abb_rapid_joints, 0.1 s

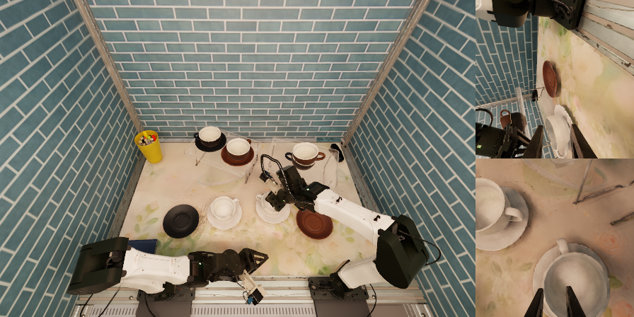R joints 35 84 57 -28 -6 -10, 301 -76 136, 42 41 -81, 72 -69 2, 25. L joints -83 67 19 24 -10 85, 69 -32 123, 28 -87 -41, -12 39 -91, 27. Camera -132 57 892, 65 -1 -76, -1 -100 0
T_ROB_R: MoveAbsJ [34.8,83.8,57.5,-28.3,-5.7,-10.0], vmax, fine, tool0;
T_ROB_R: g_MoveTo 25.2;
T_ROB_L: MoveAbsJ [-83.2,67.4,18.6,23.9,-9.7,85.3], vmax, fine, tool0;
T_ROB_L: g_MoveTo 27.0;

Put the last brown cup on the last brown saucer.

T_ROB_R: MoveAbsJ [26.5,87.3,72.8,-46.5,-10.1,-20.4], vmax, fine, tool0;
T_ROB_R: g_MoveTo 25.6;
T_ROB_L: g_MoveTo 27.7;
